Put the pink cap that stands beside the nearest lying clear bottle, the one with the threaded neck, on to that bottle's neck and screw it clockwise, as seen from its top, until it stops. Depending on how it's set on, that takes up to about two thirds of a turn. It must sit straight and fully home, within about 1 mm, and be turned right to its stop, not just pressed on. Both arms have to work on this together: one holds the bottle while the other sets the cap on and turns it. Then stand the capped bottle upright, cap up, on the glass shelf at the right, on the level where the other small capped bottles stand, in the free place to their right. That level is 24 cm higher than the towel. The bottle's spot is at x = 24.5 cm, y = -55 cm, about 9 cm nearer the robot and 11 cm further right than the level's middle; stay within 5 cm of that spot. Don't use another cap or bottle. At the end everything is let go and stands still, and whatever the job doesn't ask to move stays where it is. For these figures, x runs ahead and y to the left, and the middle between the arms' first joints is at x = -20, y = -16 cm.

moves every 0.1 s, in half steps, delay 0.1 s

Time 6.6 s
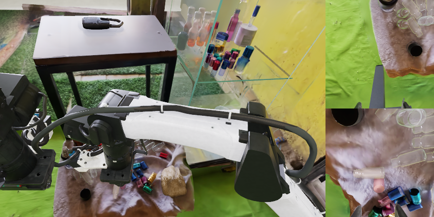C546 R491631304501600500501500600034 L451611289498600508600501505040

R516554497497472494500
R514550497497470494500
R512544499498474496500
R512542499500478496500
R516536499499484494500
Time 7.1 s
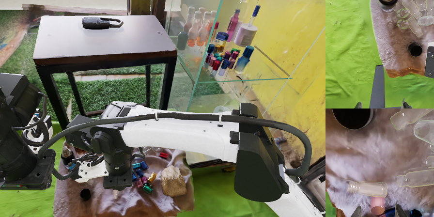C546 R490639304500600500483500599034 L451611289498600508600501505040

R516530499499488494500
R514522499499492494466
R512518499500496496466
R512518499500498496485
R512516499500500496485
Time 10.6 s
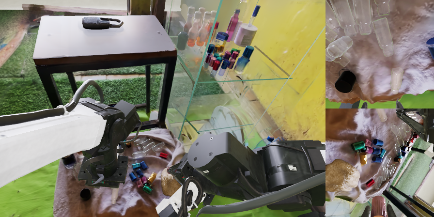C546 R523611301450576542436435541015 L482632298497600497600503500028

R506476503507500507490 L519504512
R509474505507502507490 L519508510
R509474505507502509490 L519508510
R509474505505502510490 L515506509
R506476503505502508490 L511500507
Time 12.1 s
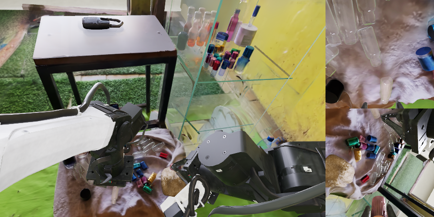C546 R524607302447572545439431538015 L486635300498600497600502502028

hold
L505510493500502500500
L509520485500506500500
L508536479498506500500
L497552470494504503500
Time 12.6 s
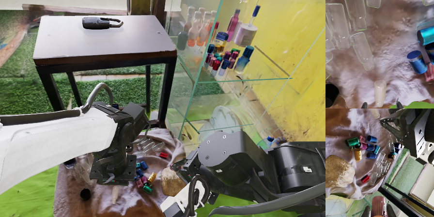C546 R524607302447572545439431539015 L488635301500600501600500500028

L489554469490502505500
L487550471490502505500
L488536477492500505500
L488528477492500505500
L488522477492500505472
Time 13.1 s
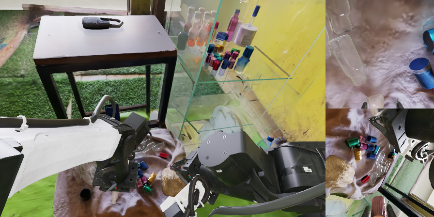C546 R524607302447572545439431539015 L489642300500600500600500499028

L488518479494500505472
L488516479494500503486
L488516479494500503486
L488516479494500505486
L488504479494498503490
L488494479494496503490
L490472479494488501490
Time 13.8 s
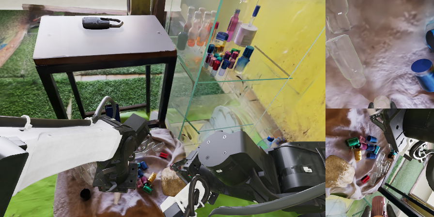C546 R524607302447572545439431539015 L489642300500600500600500499015

L492450483496480496490
L497436494501470490490
L507426509507462485490
L507432511509454483490
L503440510507448483490
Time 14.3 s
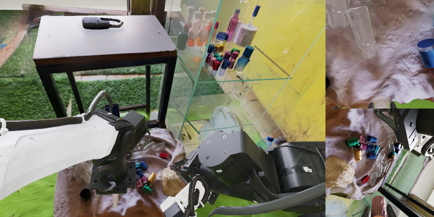C546 R524607302447572545439431539015 L489635297503600496599498515015

R496500498504496502490 L499444506503446484490
R491498495508492503490 L500444504503444484490
R485496487519482506490 L501444506503444484490
R480496482527474508490 L501442506505444484490
R478496478533470509490 L501442506505442484490
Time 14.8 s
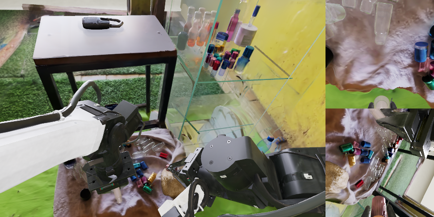C546 R521606300440566545442425532015 L489630296510599497590492543015

R478498476537466507490 L500442504502442482490
R478500476539466507490 L498444502502442482490
R478500476541466506490 L498446504501442484490
R474502478541466504490 L498446502501444484490
R472506478541466504490 L496446502501444484490
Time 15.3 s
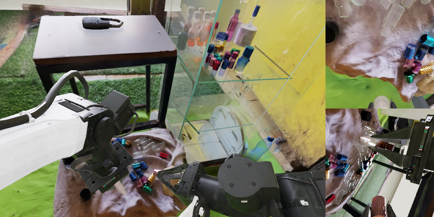C546 R514603295422545543451413502015 L490622296519598503570485570015

R466514483540466502490 L496444502503442484490
R464530483536466495490 L496446502503444484490
R475538488527474490490 L494456501501458488490
R477532492521478490490 L494464501501464490490
R478528500518484494490 L494468501501470490490
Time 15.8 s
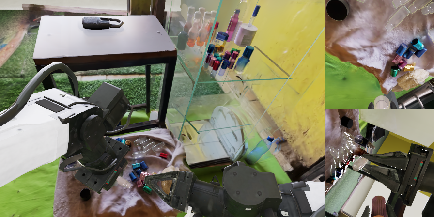C546 R507601291411529536461411475015 L491616296524597509545481587015

R478526504514486495490 L492468501501474492490
R480530504513486493490 L492468499501476492490
R484528503511488493490 L492470501503478494490
R484526503509488493490 L492470501503480494490
R484526505510490495490 L492470499503482494490
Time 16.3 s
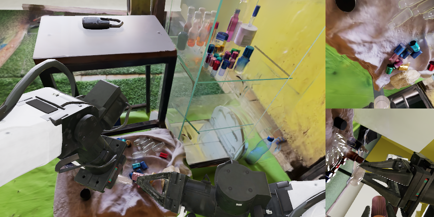C546 R503602291408524531466413464015 L491613296526596512530480593015

R486524505508492495490 L492474499504486496490
R492526505505494491490 L492476501504490496490
R496524504503496492490 L492480499504492498490
R496520504501498494490 L492480499504494498490
R496520504501498494490 L492480499
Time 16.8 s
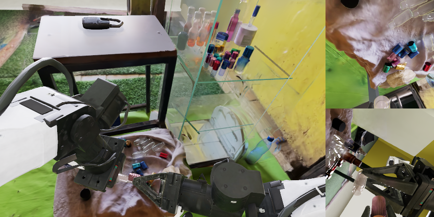C546 R502603291407522529467414461015 L491613296527595513525480595015

R497520506499498494490 L492482499
R499514506 L492484501
R498506502 L496490502
L498494502
L500496502
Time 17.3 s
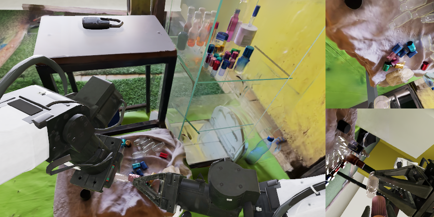C546 R501605292407524528465415460015 L490611296527595515524479595015

hold
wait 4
R500502502500500502505
R502504502
R504508504
R506510503502498504500
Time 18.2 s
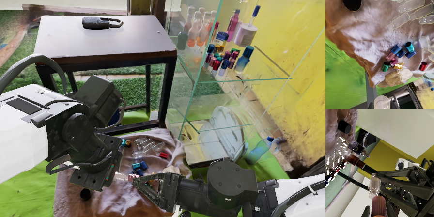C546 R501605292407524528466415460015 L490610296526595515523478595015

R504514502
R502518500
R498512500 L504498500
R494508503 L504500500
R492502505
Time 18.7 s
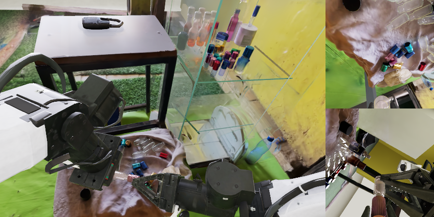C546 R501607293407523527467415459015 L490610296528595515523478595015

R490502505
R492502505 L498504500
R496500504 L498504500
R496500504
R496500502
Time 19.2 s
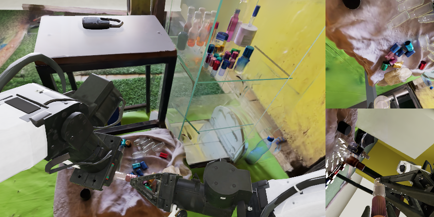C546 R500608293406523527468415459015 L490610296527595515523478595015

R496500502
hold
hold
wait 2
R498500500455510514500
R498500500410518526500
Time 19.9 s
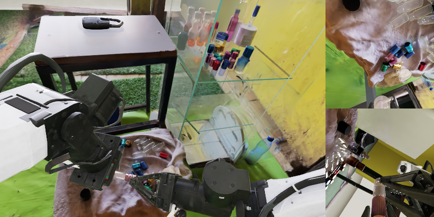C546 R499608293406523527468414461015 L489610297526595516523478595015

R498500500373526537500
R498500500355530543500
R498502502345534544500 L502502498
R500504502341534544500 L502502498
R500504502337534545500 L502502498
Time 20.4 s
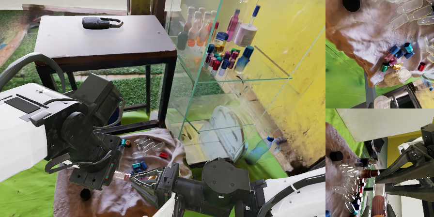C546 R499607294406521527492410542015 L489610297527595516523478595015

R500506502337534545500
R500508500335534545500
R500510500335534545500
R500510498335532545500
R500510498335532545500
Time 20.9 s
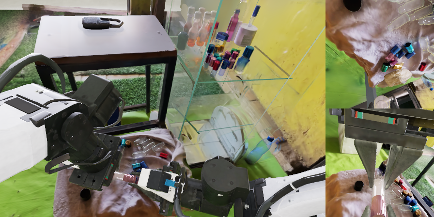C546 R499607294406521528525485596015 L489610296526595515523479595015

R500510496335532545500
R500508496335532545500
R500508496334532547500 L504498502
R500506496332532547500 L504496502
R498504496330534549500 L504496504
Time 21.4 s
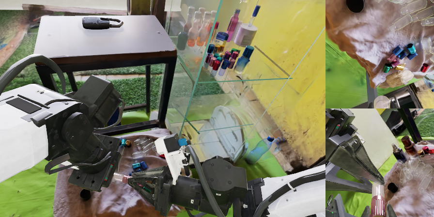C546 R498608294407522528535566567016 L489611296526596514523480595015

R497502494330534549500 L504496504
R497502494332534549500 L504496502
R497500494330534551500 L504496502
R498498496373524539500 L504496502
R498496496416516526500 L504496502
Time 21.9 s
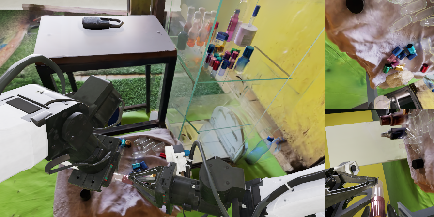C546 R498609294407523529516596477016 L489611296526596515523479595015

R497496494455506514500 L504496500
R497494492475502510500 L504496500
R497494492481500508500 L504496500
R497496492484500505500 L504496500
R497496492486500505500 L504496500
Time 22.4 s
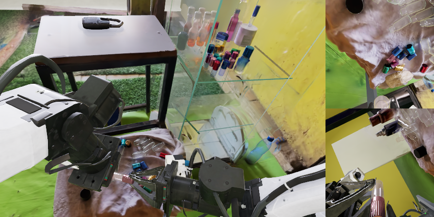C546 R498609294407523529508589455015 L489611296526596515523479595015

R497494494490500505500 L504496500
R498494496492500505500 L504496500
R498496496494500505500 L504496500
R498496496494500503500 L504496500
R498496496494500503500 L504498500
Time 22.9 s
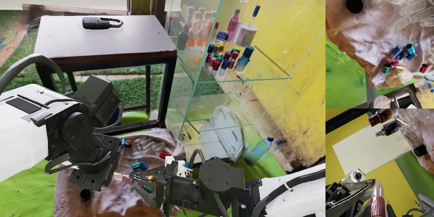C546 R498609294407523529507588453015 L489611296526596515523479595015

R498496496494500503500 L504498500
R498496496 L504498500
R498496496 L504498500
R498496498 L504498500
R498496498 L504498500
R498496496 L504496500
R498496496496500502519 L504498500
R498496496496500502519 L504498500
R498494496500498502511
R500496502 L478510500497496512490
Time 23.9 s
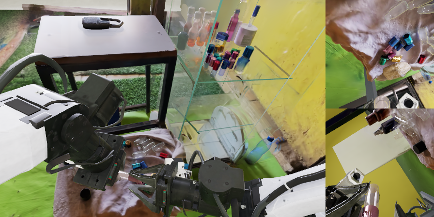C546 R498609294406523527506585448033 L493609296534593514524477594015

R500496504 L470512505499494516490
R502498504506500499500 L470510507499494516490
R503498506512508495500 L475510508501496514490
R503500506519516492500 L479508508501498512490
R503500508527526488500 L483508508501498510490
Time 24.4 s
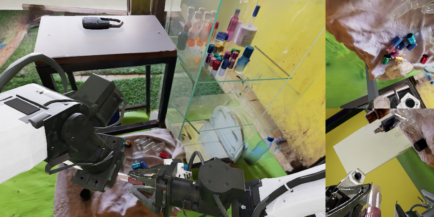C546 R497609293406522527505585448033 L492609295531594514524478595015

R505502516536534481500 L488508505501498506490
R508504523542542476500 L492506503
R510504527548546474500 L496504500
R515508531550548471500 L500504500
R519510532551548469500 L502504498
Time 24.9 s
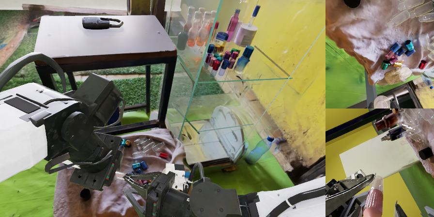C546 R495607291416522549501592461033 L490610296528595515523478595015

R521510532551548467500
R523508530549548465500
R525506528549548465500
R524504526549548463500
R526506524549550462500
